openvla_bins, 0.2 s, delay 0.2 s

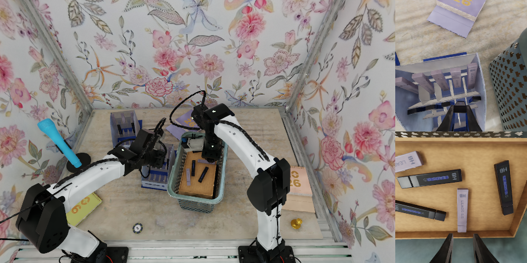R 53 102 811, 0 61 79, 17 -78 60, 24. L -156 101 875, 25 6 97, 94 23 -25, 13. Camera 884, -1 -63 -78

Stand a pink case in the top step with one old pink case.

128 131 132 126 129 128 67 128 133 134 128 128 128 21
